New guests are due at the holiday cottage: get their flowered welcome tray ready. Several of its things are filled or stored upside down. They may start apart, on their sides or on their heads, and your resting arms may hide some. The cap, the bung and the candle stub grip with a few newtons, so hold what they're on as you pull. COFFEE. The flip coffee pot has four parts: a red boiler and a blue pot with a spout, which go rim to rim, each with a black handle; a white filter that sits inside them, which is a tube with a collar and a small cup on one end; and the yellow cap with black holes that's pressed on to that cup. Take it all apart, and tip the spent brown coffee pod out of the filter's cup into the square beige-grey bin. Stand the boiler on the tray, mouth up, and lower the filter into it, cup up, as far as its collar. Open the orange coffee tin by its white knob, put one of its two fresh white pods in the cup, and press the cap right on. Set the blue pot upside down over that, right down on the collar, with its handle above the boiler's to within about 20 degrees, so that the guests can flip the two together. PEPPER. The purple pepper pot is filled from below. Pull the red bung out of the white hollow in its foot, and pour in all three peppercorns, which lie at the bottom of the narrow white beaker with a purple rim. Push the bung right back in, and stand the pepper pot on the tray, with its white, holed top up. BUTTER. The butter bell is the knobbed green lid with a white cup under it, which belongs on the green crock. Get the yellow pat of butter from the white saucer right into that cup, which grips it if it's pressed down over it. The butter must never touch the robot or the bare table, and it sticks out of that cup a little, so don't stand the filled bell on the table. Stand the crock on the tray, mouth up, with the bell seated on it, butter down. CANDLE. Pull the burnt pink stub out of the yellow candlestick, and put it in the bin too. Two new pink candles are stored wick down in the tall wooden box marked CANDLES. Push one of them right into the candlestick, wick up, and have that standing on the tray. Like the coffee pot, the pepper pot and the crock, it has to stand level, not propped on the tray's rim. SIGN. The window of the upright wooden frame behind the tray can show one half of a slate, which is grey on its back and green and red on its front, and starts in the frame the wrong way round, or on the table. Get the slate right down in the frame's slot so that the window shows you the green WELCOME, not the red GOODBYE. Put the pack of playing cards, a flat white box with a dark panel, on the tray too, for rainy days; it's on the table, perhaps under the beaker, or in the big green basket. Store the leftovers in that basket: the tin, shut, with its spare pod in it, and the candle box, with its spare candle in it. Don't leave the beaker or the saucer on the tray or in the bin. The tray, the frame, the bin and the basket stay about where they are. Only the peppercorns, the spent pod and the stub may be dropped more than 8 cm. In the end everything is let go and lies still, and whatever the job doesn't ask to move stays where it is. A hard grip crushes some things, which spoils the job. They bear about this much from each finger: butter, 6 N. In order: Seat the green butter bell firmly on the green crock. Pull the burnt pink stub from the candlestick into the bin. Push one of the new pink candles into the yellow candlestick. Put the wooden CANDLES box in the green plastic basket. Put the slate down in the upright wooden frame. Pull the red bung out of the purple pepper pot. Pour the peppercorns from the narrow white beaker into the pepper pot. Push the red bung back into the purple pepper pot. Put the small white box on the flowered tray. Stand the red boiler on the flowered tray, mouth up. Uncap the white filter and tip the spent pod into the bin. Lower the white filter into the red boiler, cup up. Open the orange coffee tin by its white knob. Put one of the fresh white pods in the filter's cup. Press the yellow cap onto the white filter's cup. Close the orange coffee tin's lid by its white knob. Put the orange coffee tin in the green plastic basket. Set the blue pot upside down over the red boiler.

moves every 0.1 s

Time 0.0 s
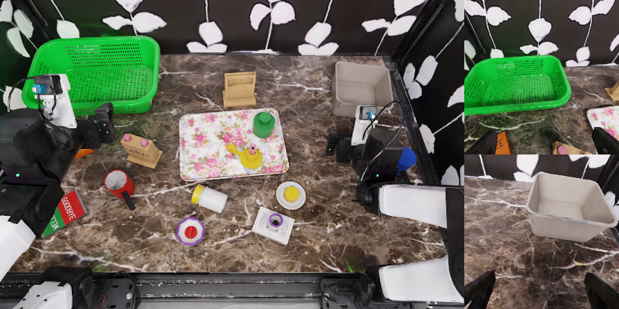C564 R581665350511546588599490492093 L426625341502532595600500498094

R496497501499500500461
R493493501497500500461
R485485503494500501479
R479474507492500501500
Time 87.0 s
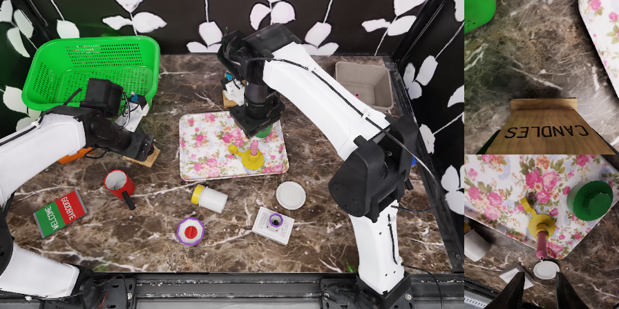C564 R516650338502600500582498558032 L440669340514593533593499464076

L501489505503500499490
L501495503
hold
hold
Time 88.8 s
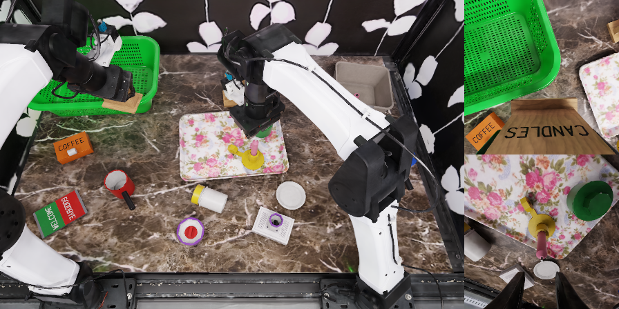C564 R516650338502600500582498558032 L434636361511590542597499476076

L478500530494489501490
L478505531493488502490
L477510533493488502490
L477513535494488501490
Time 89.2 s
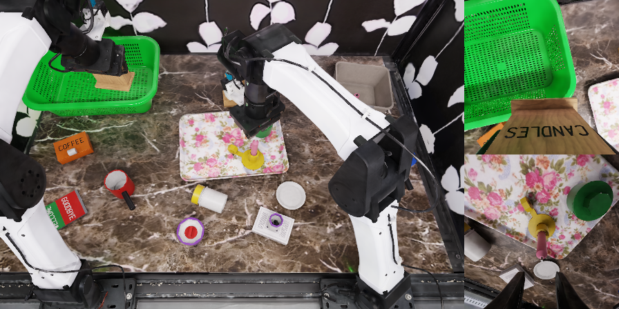C564 R516650338502600500582498558032 L429632373507590542599498486076

L476520533494488501490
L476525532494488501490
L478534529494489501490
L480541526494490501490
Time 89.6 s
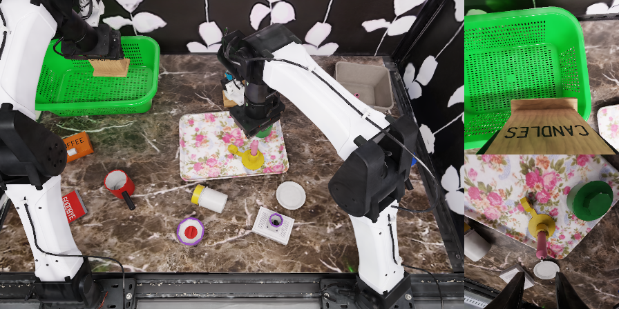C564 R516650338502600500582498558032 L423636385504591542600498496076

L483549520494491501490
L485552517495493501490
L488553514497494502490
L489557513499495502490
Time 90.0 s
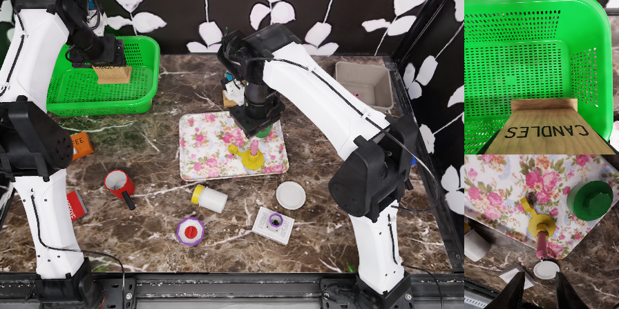C564 R516650338502600500582498558032 L421648388502593538600497502076

L491557512500496502490
L491547511502497502490
L491532513504498502490
L491524513505498502490
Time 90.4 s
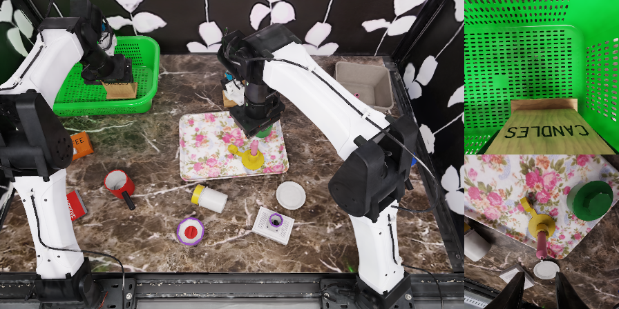C564 R516650338502600500582498558032 L421662389501593536600498503076

L492521510504498502490
L492522506502498501490
L492520504
L493517503
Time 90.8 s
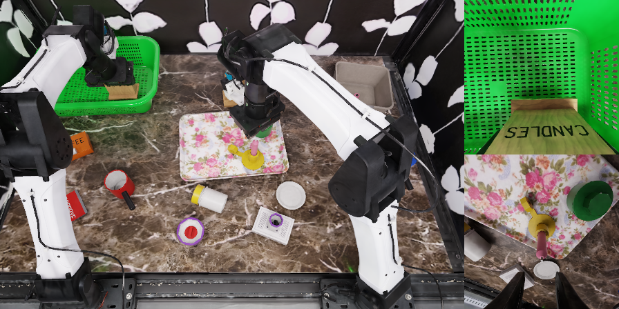C564 R516650338502600500582498558032 L420666391501592538600498503076

L493518503
L494520501
L494521500
L494522500
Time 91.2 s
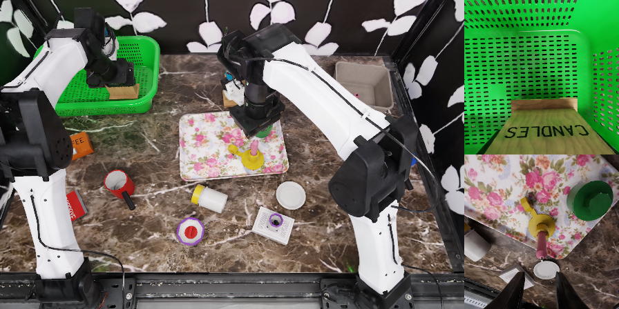C564 R516650338502600500582498558032 L420668391501592539600498504076

L494520500
L494516500
L494515500
L494516499
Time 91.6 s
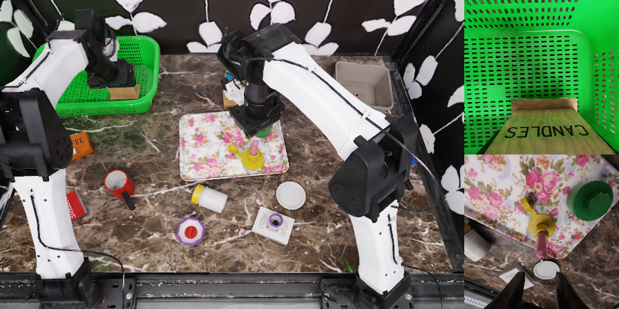C564 R516650338502600500582498558032 L420668392501592540600498504076

L494516498
L494516498
L494514498
L495511499
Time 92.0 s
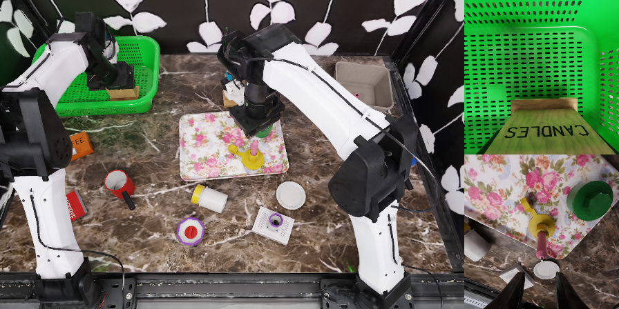C564 R516650338502600500582498558032 L419670391500592539600498504076

L497509500
L499506499
L500503499
hold
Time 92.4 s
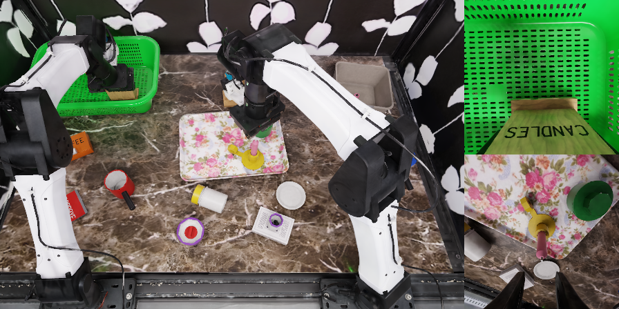C564 R516650338502600500582498558032 L419672391500592538600498505076

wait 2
L501501500
L501502500
L501504500
L501505500
L501504500
L501503500
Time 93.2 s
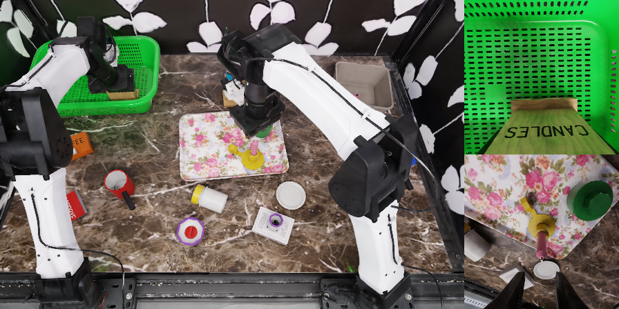C564 R516650338502600500582498558032 L419673391499592538600499505076

L500502500500500500518
L500503500500500500518
L500503500500500500513
L500504497
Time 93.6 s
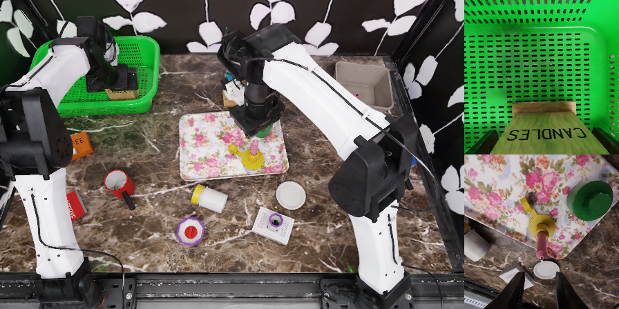C564 R516650338502600500582498558032 L418673392499592540600498505092

L500499493
L500493490497500500500
L503480485497500500500
L505468480497501500500
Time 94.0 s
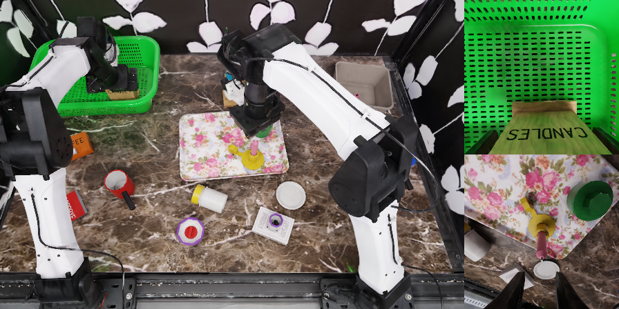C564 R516650338502600500582498558032 L418673391499592539600499505092

L504455476
L504444475
L502442473
L500446472498502499500
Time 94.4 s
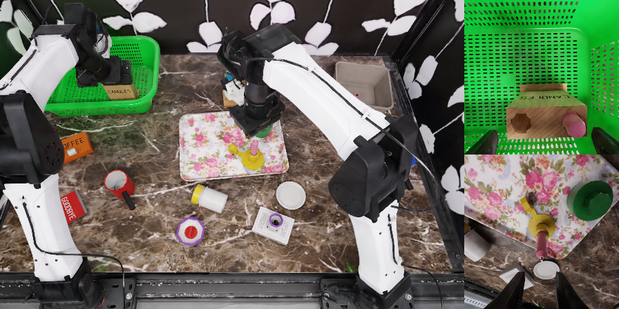C564 R516650338502600500582498558032 L418660387499592539600499505092

L497458465496507500500
L493466458494511501500
L489477450493515502500
L489486446492518503500
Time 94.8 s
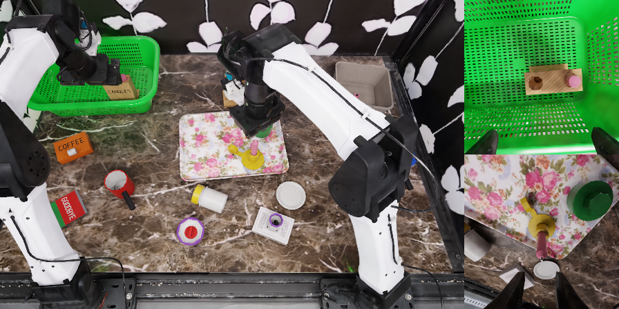C564 R516650338502600500582498558032 L415651377500593537600501499092

L491494445492520503500
L493497447492521502500
L493498449493521502500
L492498451494521502500
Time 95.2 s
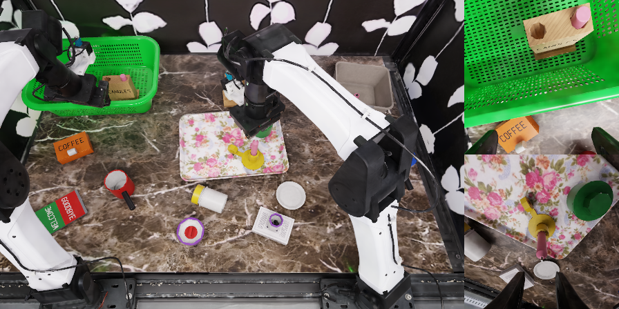C564 R516650338502600500582498558032 L410653362501596529598504483092

L493500451494521502500
L494501451494521501500
L494502451494521501500
L494503451494521501500
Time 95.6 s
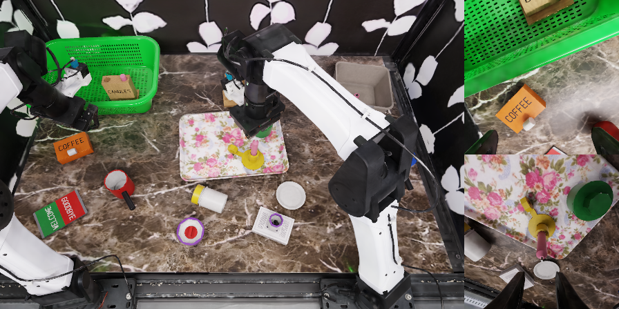C564 R516650338502600500582498558032 L405655349502597523594505467092

L495503452494521501500
L495504452494521501500
L495505452494521500500
L495507451493521500500
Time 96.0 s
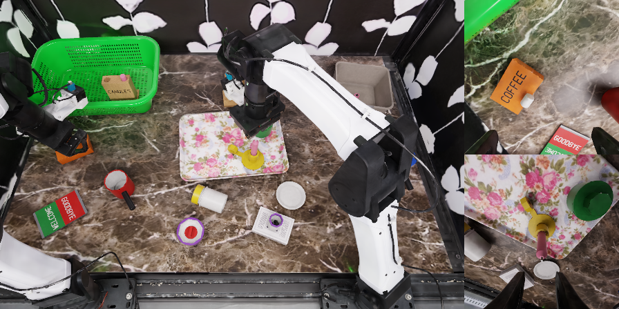C564 R516650338502600500582498558032 L401658336502599517588506452092

L496508452493521500500
L497510452493521500500
L496512452494521500500
L495513453494520500500
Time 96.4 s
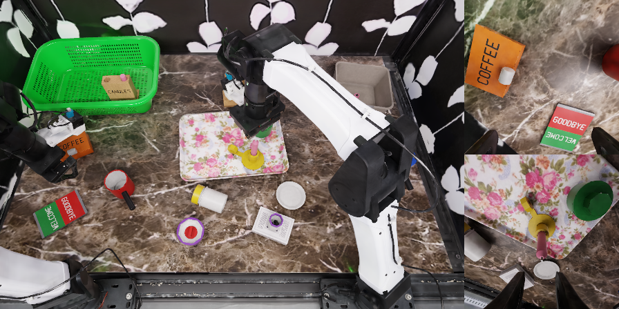C564 R516650338502600500582498558032 L397663322503599510579504439092

L494515456494520501500
L494515459495520501500
L498510470496515501500
L499509473497514500500
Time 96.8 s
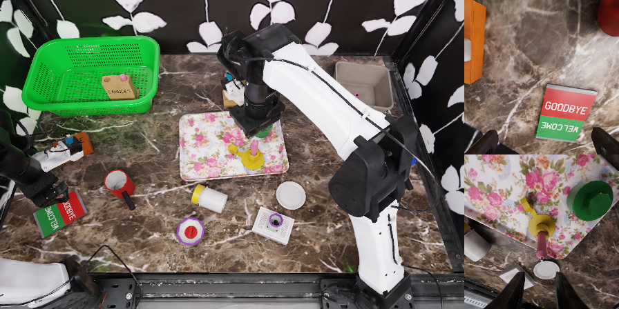C564 R516650338502600500582498558032 L394669312502600505570503428092

L499509476497513500500
L499510474496512500500
L501507478497510500500
L502505482498509499500
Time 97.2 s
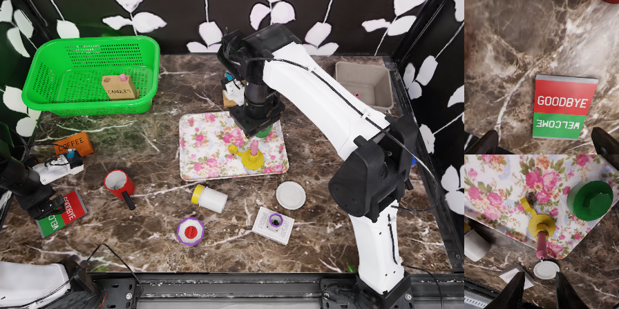C564 R516650338502600500582498558032 L392673306500600503563502423092

L502504484498508499500
L503504484497507499500
L504504485497506498500
L504504485497506498500
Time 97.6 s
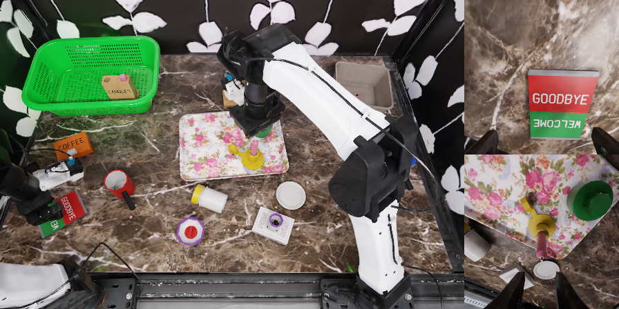C564 R516650338502600500582498558032 L391675304499600502560502420092

L504503485497505498500
L505504484497505498500
L506502486497505498500
L506500488498504498500
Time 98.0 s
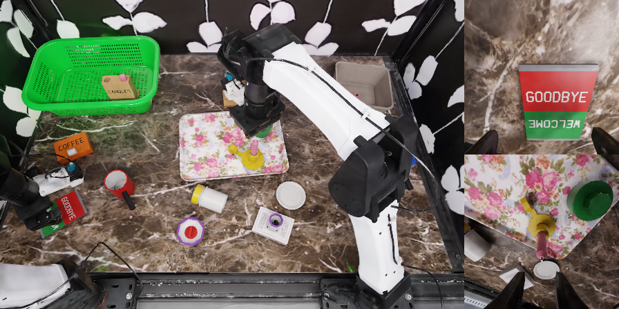C564 R516650338502600500582498558032 L390676302499600501557502418092

L506498491498503498500
L507498491498502497500
L508498491498502497500
L508498490498502497500
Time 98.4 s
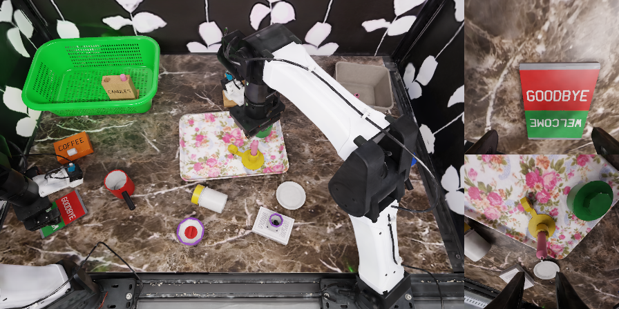C564 R516650338502600500582498558032 L390676302498600502556502417092

L508498491498501497500
L507499492498501497500
L506500495498501497500
L504501497
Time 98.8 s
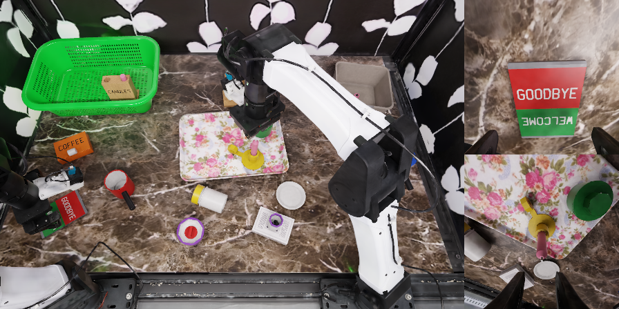C564 R516650338502600500582498558032 L391676300500600500555500417092

L502501499
L501501501
hold
hold
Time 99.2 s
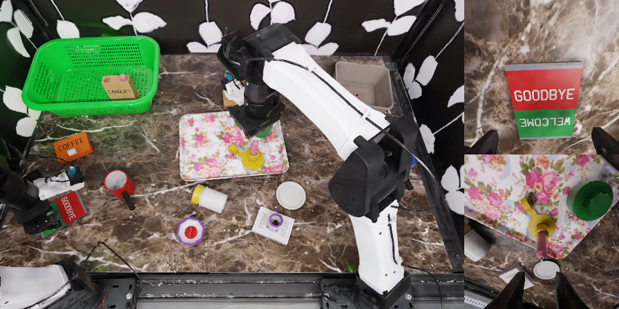C564 R516650338502600500582498558032 L392676299501600500555499417092

L502507501
L503513501
L503514502
L501514504
L498512506
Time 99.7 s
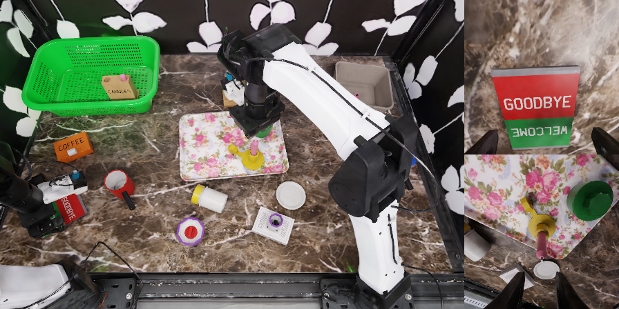C564 R516650338502600500582498558032 L393679298502600499555498417092

L498512506
L499512506
L499512506
L499509506
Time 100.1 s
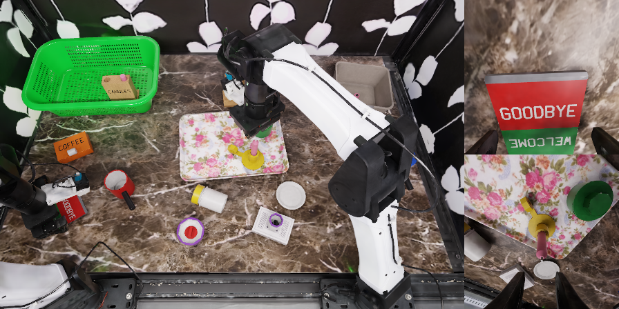C564 R516650338502600500582498558032 L393682298502600499555498417092

L499508506
L499507505
L500507504
L500505504
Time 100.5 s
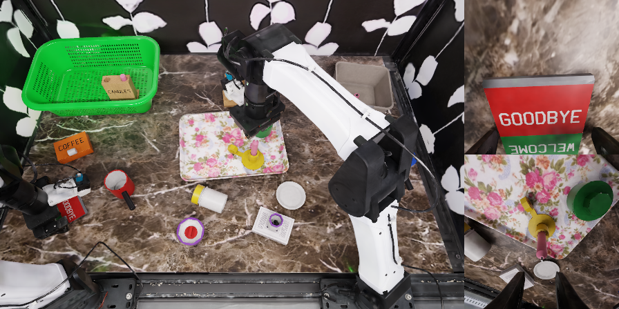C564 R516650338502600500582498558032 L393684299501600499555499417092

L500504504
L500503504
L500503504
L500503504
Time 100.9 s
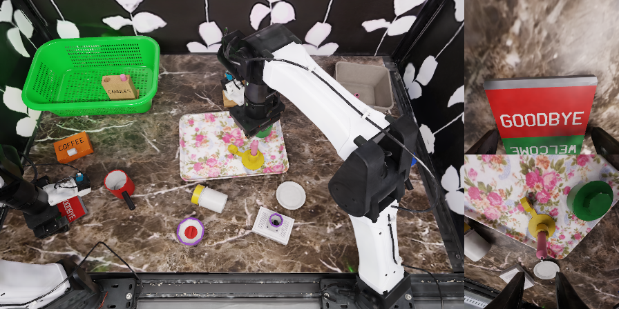C564 R516650338502600500582498558032 L393684299501600499555499417092

L500502503
L499501502
L499501502
L499501502
L499501502
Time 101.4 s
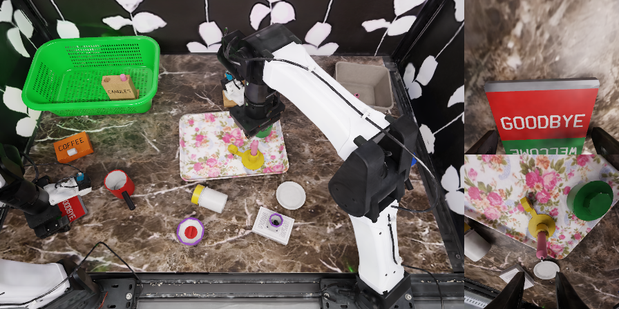C564 R516650338502600500582498558032 L393684299501600500556499417092

L499501502
hold
hold
hold
L500501500500500500472
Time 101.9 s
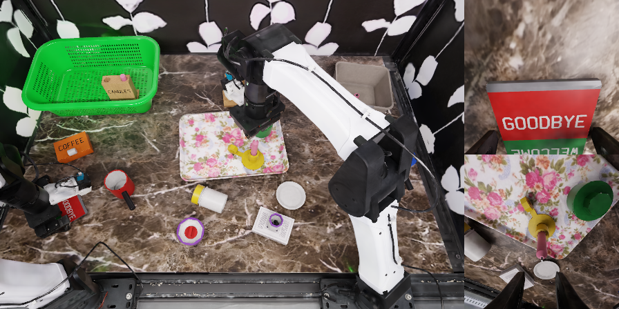C564 R516650338502600500582498558032 L393684300501600500556499417086

L500501500501500500472
L500501500500500500484
L500501499500500500490
L500501499500500500490
L500501499500500500490
L501497498
L501494498
L501487498
L501481499
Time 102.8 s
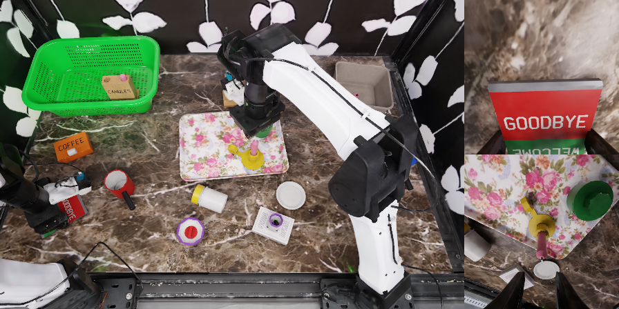C564 R516650338502600500582498558032 L393684299501600500556499417076

L501471499
L499462501
L498467502
L500477499
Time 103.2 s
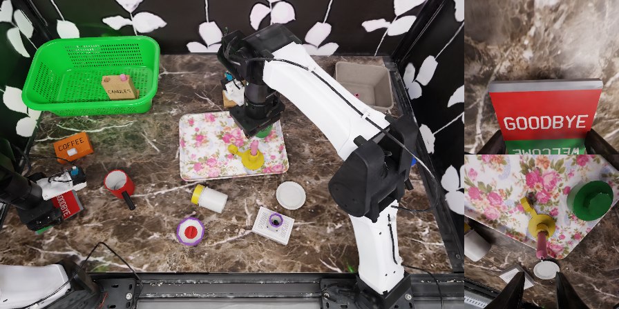C564 R516650338502600500582498558032 L392678300501600501556500417075

L502486496
L502489497
L500488499
L499488500
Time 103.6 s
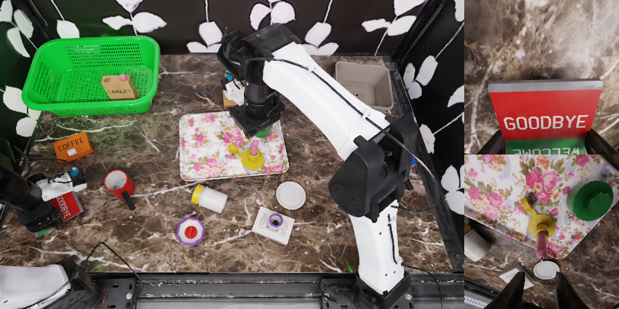C564 R516650338502600500582498558032 L393677299502600499556498417075

L499489501
L499493502
L500497501
hold
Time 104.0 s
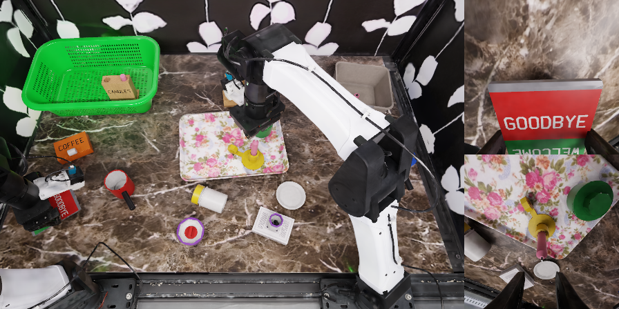C564 R516650338502600500582498558032 L393675299501600500556499417075

hold
hold
hold
R498499500501497499540
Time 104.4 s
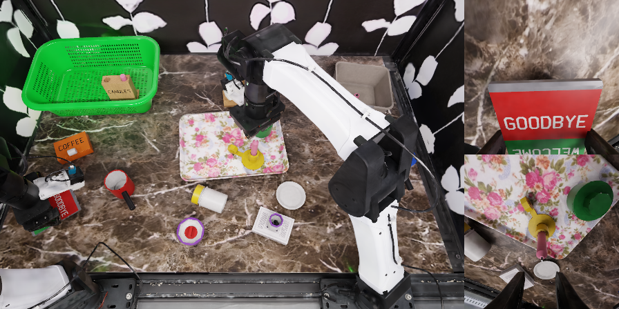C564 R516650338502600500582498558041 L393674299501600500556499417075

R495498500502495498540
R491497500505491495540
R487496501507486493522
R486496502509482490513 L500496506
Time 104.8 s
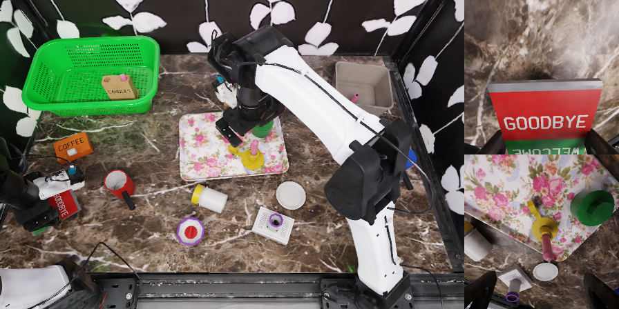C564 R511649337505600504576494564092 L393674299501600500556499417075

R486497503510480489500 L501491512499499502490
R487498504510480487500 L503484521499498503490
R488498505511479487500 L504481525497497504490
R487498506512479487500 L505481525495495505490
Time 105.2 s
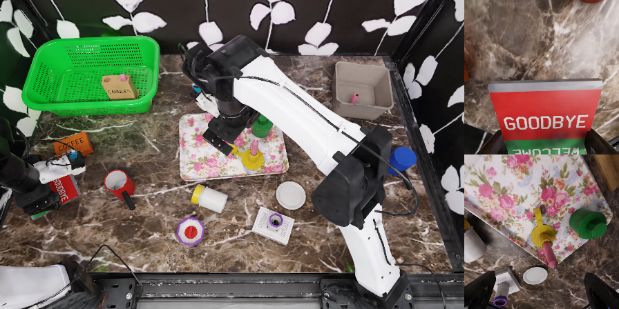C564 R505649337512598515560481578092 L394668309498600503554504416075

R488499506512479487500 L505482524495494505490
R486500508513479487500 L505483523495493506490
R485502509513478487500 L505483523495492507490
R485504509513478486500 L506484524495492507490
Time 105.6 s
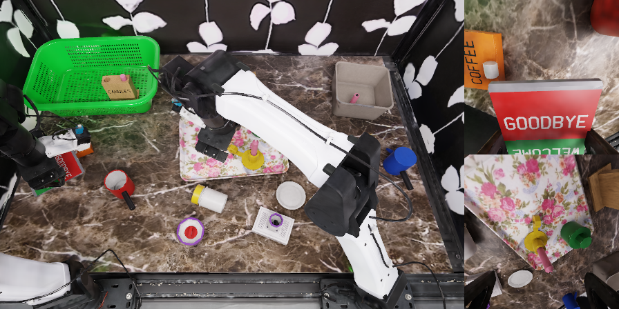C564 R500648336517594528540467586092 L396660320492600504556507418075

R485505509512478486500 L507485525496492508490
R484505509513479487500 L508487525497492508490
R483505510513479487500 L509488525497492509490
R483505509513479487500 L510489526498492509490
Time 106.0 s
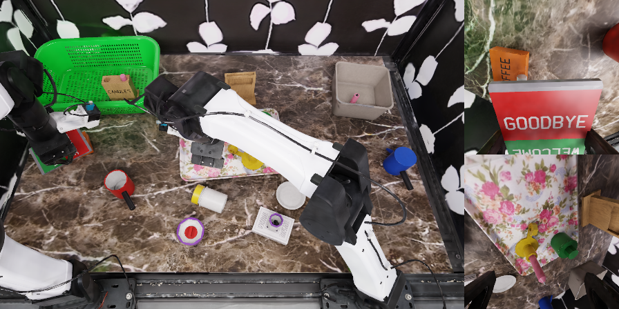C564 R495650336521589541516456588092 L401654331486599504559512420075

R481501510514478488500 L511490527500492510490
R481501510515478488500 L513492527501492510490
R480498510515478489500 L514493527502492510490
R479493510516478490500 L516494528503491510490
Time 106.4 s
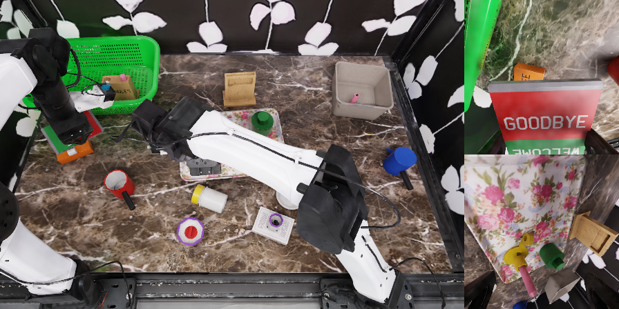C564 R489655336521582553489448585092 L408649342479597508560519423075

R478489510516478492500 L517496527504491510490
R478486510517478492500 L520497526505491510490
R477483510517478493500 L521497526506492510490
R475481510517478494500 L523498525507492509490
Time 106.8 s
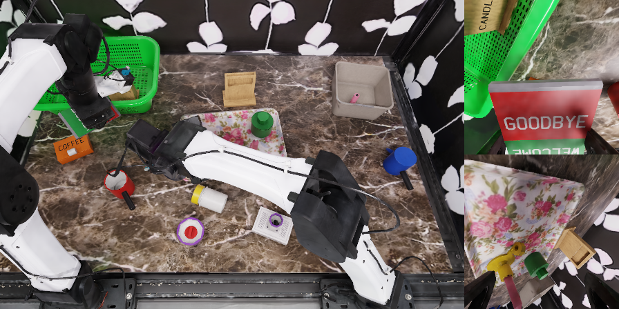C564 R484659336517575564464444575092 L418647351473595513562528427075

R475482510517479494500 L524498525508492509490
R474484509517479494500 L525499523509491508490
R474484509517479494500 L526500522510491508490
R474485508517478494500 L528501520511492508490
